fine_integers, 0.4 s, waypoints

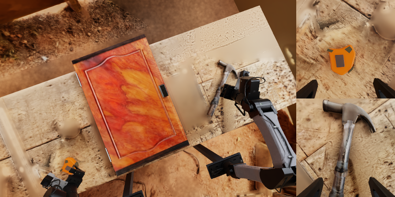R 414 -418 96, 31 -23 -92, -56 -83 2, 74. L 287 479 109, 39 29 -87, 62 -79 1, 92. Camera 490 54 917, 2 -7 -100, -33 -94 6
41358,-41809,9554,28342,-8563,5562,7443,28669,47903,10930,-27385,-9514,-7120,9200

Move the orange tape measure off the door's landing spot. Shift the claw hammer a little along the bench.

43785,-43842,8999,27408,-10053,6220,7434,29035,49962,9374,-26524,-10628,-7313,9200
